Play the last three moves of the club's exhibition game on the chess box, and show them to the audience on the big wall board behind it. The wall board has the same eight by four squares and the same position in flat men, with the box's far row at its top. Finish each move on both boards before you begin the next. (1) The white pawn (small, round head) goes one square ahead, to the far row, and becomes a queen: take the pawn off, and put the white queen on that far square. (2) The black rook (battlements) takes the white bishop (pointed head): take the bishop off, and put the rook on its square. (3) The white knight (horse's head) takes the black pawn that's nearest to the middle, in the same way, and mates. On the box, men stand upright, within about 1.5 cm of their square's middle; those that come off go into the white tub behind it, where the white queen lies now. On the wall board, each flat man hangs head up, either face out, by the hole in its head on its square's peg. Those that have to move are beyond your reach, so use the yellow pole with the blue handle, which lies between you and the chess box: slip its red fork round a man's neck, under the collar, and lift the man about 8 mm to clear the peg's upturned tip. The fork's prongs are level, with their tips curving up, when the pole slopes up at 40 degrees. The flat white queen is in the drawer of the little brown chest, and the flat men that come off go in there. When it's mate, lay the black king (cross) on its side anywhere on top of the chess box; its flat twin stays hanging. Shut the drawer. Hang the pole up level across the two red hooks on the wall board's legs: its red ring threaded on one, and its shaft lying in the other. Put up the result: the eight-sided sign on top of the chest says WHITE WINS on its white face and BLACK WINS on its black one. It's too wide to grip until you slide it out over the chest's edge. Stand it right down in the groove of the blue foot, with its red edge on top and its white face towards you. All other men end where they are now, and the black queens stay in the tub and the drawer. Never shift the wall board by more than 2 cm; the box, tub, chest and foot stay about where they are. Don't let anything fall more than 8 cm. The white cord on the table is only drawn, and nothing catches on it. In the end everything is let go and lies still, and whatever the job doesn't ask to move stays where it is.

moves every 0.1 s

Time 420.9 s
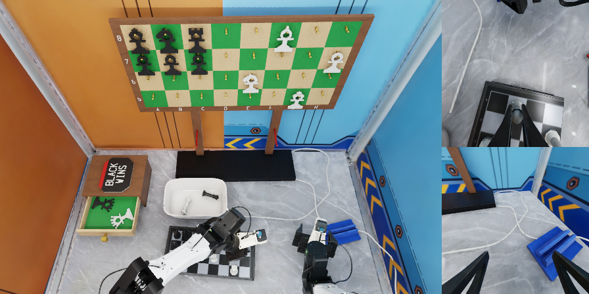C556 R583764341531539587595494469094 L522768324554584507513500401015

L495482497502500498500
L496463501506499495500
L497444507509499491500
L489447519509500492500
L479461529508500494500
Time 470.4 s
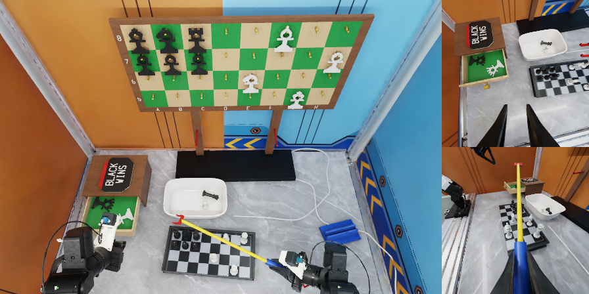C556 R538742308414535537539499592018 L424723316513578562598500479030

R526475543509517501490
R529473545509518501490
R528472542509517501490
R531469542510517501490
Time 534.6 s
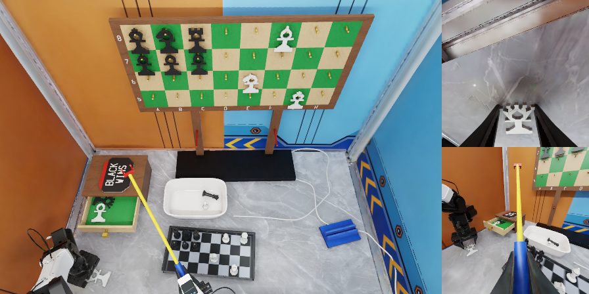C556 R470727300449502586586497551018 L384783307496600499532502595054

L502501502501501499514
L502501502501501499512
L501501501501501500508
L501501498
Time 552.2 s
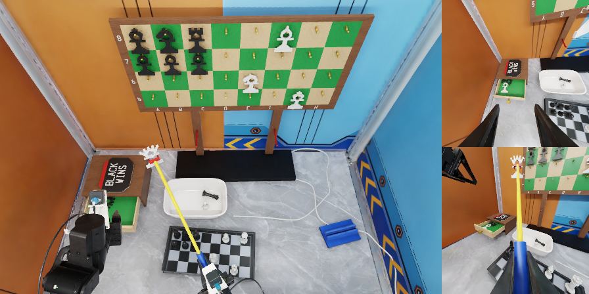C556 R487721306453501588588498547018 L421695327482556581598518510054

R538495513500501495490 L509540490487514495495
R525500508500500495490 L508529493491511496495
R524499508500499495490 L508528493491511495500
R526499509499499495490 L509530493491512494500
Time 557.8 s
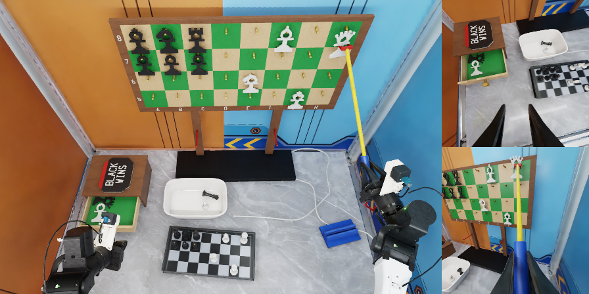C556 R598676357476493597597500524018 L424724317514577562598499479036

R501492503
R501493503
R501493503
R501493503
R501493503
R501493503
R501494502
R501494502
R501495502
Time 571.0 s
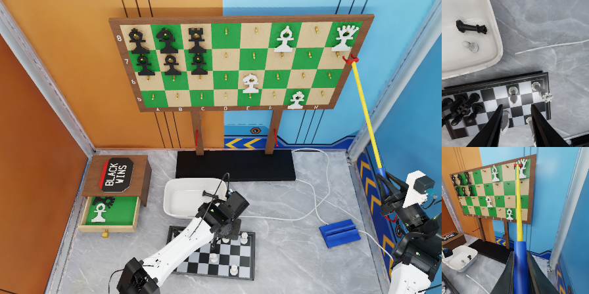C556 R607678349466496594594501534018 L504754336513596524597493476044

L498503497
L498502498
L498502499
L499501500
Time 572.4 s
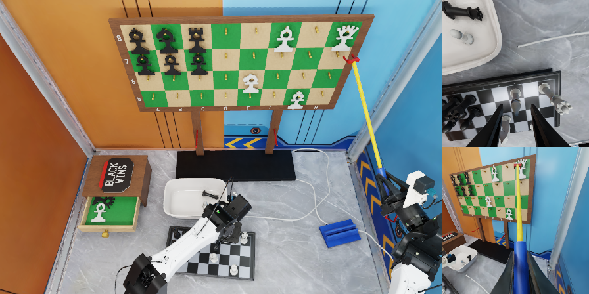C556 R607678349466496594594501534018 L503762335506598519597499477044

L499508500498500501500
L499508500
L499510499498500502500
L499511499498500502500
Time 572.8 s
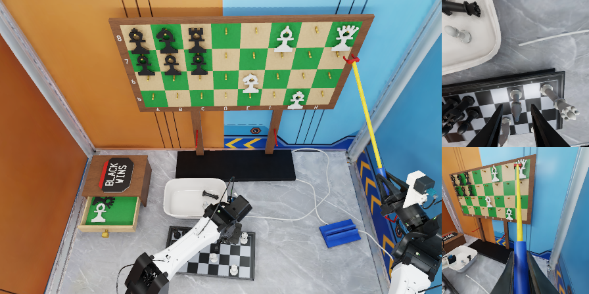C556 R607678349466496594594501534018 L503764335505598517597500477044

L499511499498500502500
L499508500
L499504500
hold
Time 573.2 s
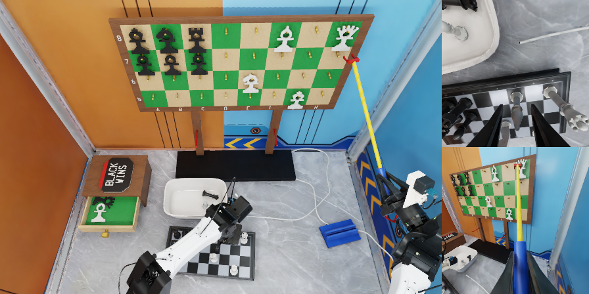C556 R607678349466496594594501534018 L503766335503599516597501477044

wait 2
L500501500500500500495
L499501500500500500495
L499501500499500500494
L499501500499500500494
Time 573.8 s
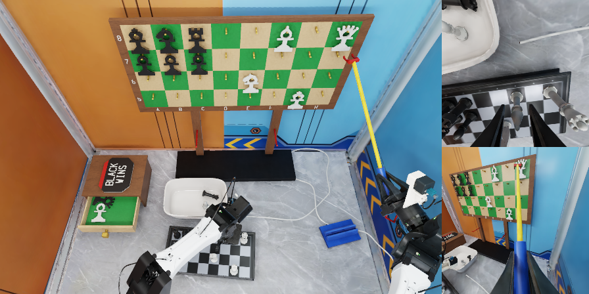C556 R607678349466496594594501534018 L503766335503599516597501477037

L500501500499500500494
L500501501500500500494
L500500501500500500494
L501499501500500500494
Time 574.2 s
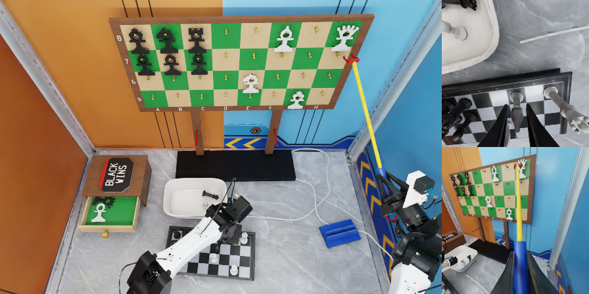C556 R607678349466496594594501534018 L503766335503599516597501477028

L500499501500500500494
L501499501500500500494
L501499501500500499494
L501498501500500499494
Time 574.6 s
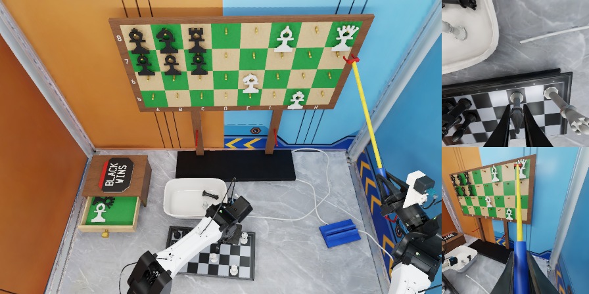C556 R607678349466496594594501534018 L503767335503599516597501477020

L500498501500500499494
L500498501500500500494
L500498501500500499494
L501498501500500499495
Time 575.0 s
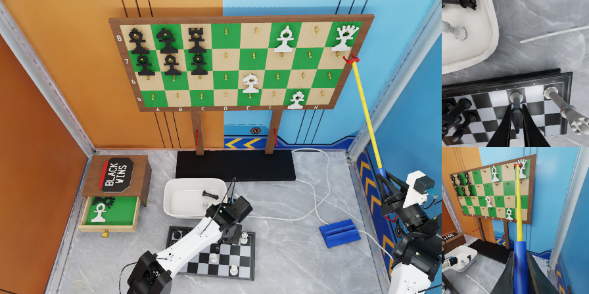C556 R607678349466496594594501534018 L503767335503599516597501477017

L500498501500500499495
L501498501500500499507
L501498501
L499489499502500498500
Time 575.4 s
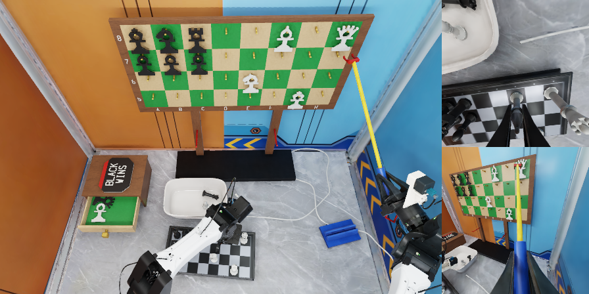C556 R607678349466496594594501534018 L503767335503599516597501477017

L497480498503500497500
L496466500505499495500
L495452502508499492500
L487451515509500491500
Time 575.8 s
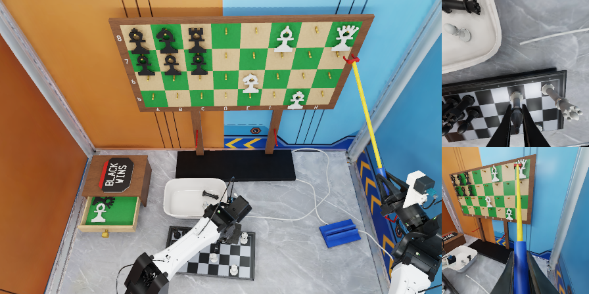C556 R607678349466496594594501534018 L503762335506598518597499477017

L478457525509500492500
L472471530507501495500
L469482534506502497500
L472485533506504497500
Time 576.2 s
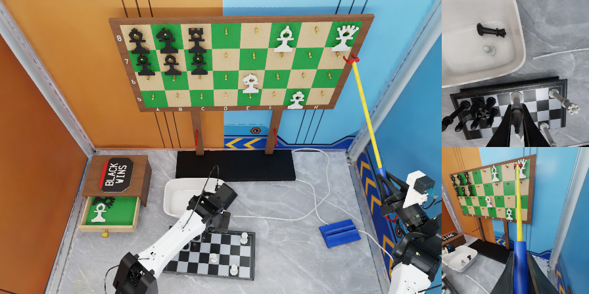C556 R607678349466496594594501534018 L493756344507597523598498479017

L475485534506505496500
L484485525505505496500
L483486526505506497500
L482487529505506497500
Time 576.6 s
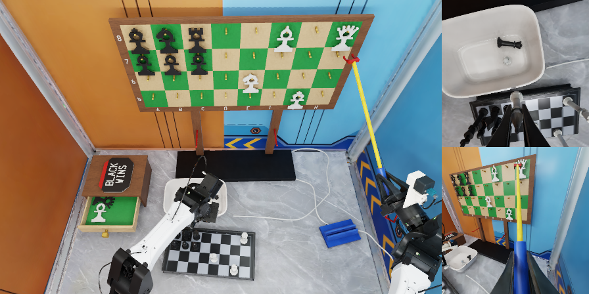C556 R607678349466496594594501534018 L485754352508596526597498478017

L476490533505506498500
L481494526504505498500
L478499525502504499500
L477499526502505499500
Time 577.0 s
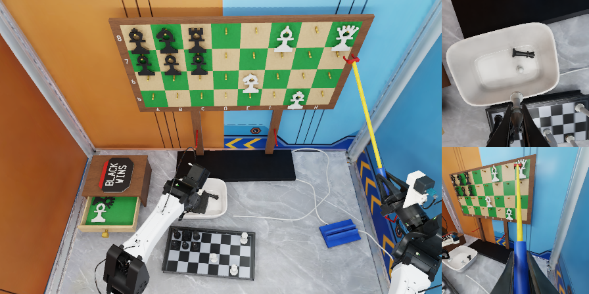C556 R607678349466496594594501534018 L477754360507596528597499477017

L474499529502505499500
L469499531501505500500
L467499532501505500500
L469499531501506500500
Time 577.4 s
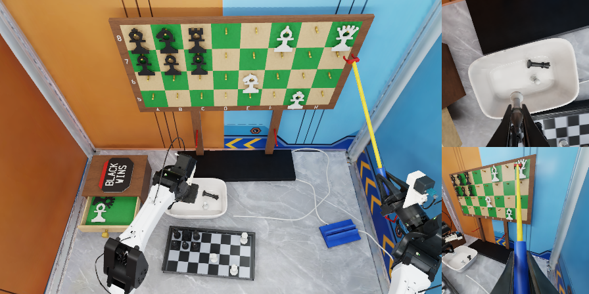C556 R607678349466496594594501534018 L466755370506595529597501476017

L476512522498506500500
L482523515495506501500
L491532506493505501500
L498533501492505500500
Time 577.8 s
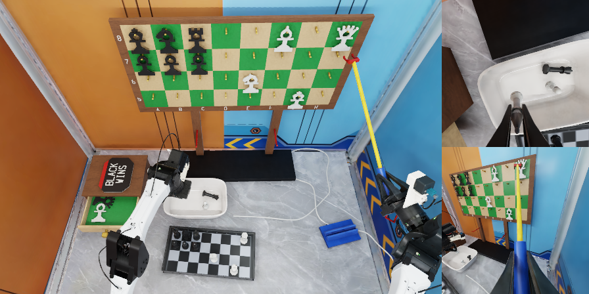C556 R607678349466496594594501534018 L460763375504597524596503473017

L501523499494504499500
L502515500496503498500
L501510501498502498500
L501508502498502498500
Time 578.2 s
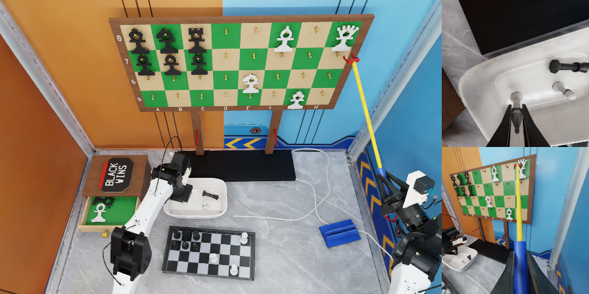C556 R607678349466496594594501534018 L460770374503598518596502472017

L501508502
L501509501
L501508500498501498500
L501509501
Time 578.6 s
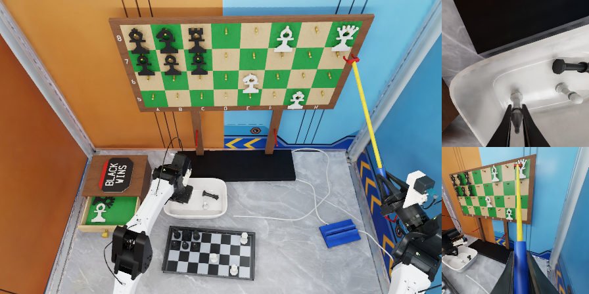C556 R607678349466496594594501534018 L460772374502599517596503472017

L501509501498501498500
L502507501
L504503501499502498500
L504499501500502497500
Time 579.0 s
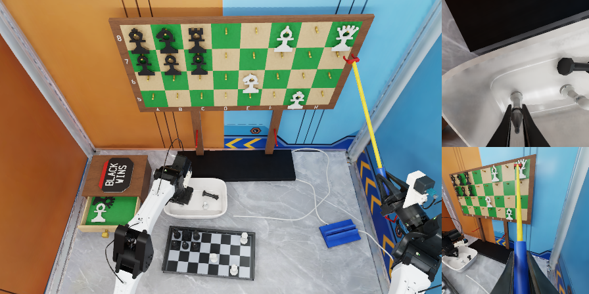C556 R607678349466496594594501534018 L460775374502599515596503472017

L504497502501502497500
L503497502501502497500
L503497502501502497500
L503497502501502497500
L503497501501502497500
L503497502501502497500
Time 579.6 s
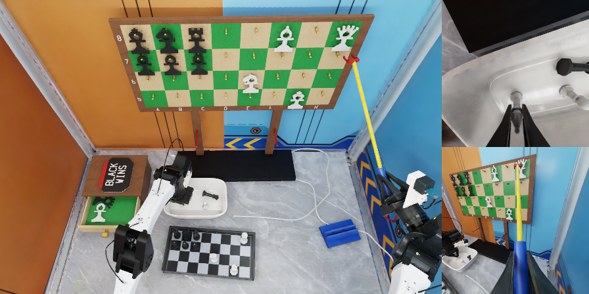C556 R607678349466496594594501534018 L460775374502599515596502471017

L503497501
L502496501
L502496501
L502496501
L503497501
L503496501
L502497501
L501497501
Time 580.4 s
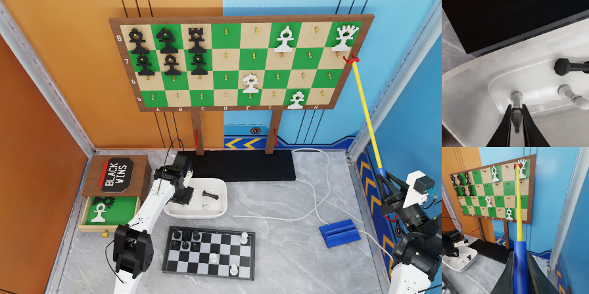C556 R607678349466496594594501534018 L461775374503599515595501470017

L501496501
L500497501
L500497501500500499529
L500497501500500499529
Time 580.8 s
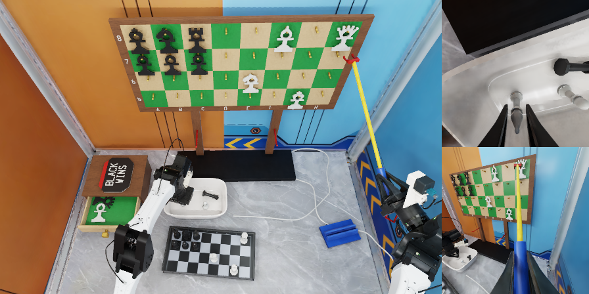C556 R607678349466496594594501534018 L461775374504599515595501470037

L500496501501500499517
L500496501
L500496501
L500497501
L500486502503500499500
L500476502506500498500
L501461503509500497500
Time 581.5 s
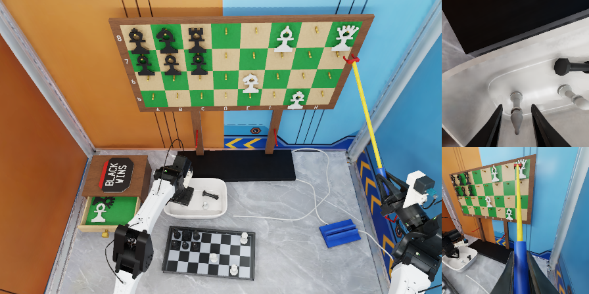C556 R607678349466496594594501534018 L461775373504599515595501470045

L501446505512500496500
L507436502514505495500
L511437494514509496500
L515453478510516498496
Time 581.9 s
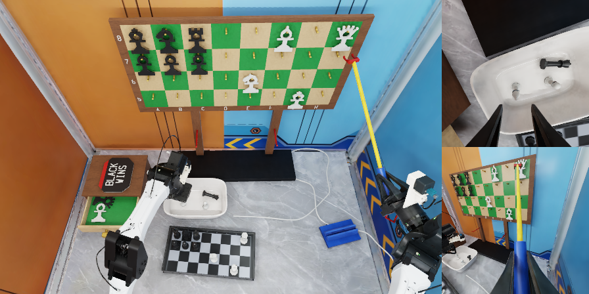C556 R607678349466496594594501534018 L461761372507597524594501467045

L519468468507522499500
L518481476505518499500
L519484476506520499500
L519483475507522499500
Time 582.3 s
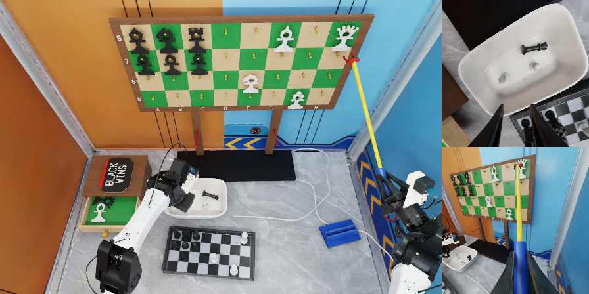C556 R607678349466496594594501534018 L465758362511597523586502450042

L514483479506517499500
L518477478507520499495
L520477476508522498495
L515483478505518499500
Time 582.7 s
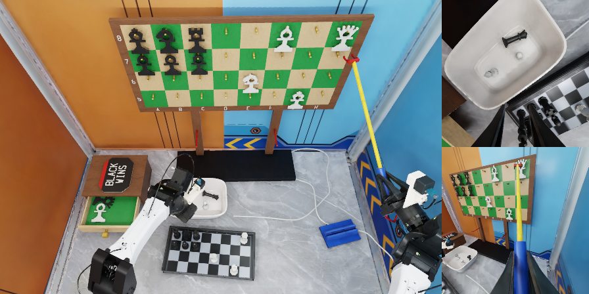C556 R607678349466496594594501534018 L469756353514596523575504434038

L517482474505520499500
L518482473506521498500
L513485476505517499500
L515483476505518498495
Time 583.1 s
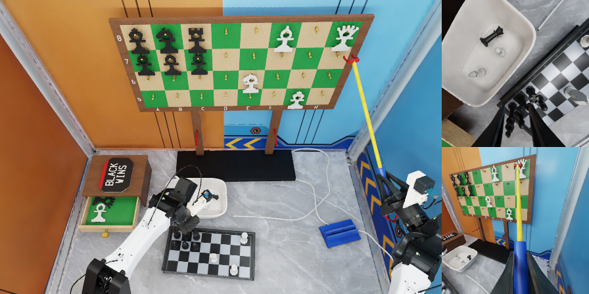C556 R607678349466496594594501534018 L473754344517596521562506422036

L515483480506517498495
L514487477504517498500
L512493483502513499500
L509498491501509499500
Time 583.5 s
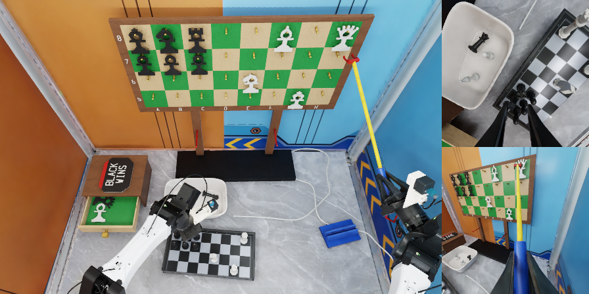C556 R607678349466496594594501534018 L476753338519596520551508414033

L505503495500505499500
L504506496499504500500
L505507497499503500500
L505506498499503499500
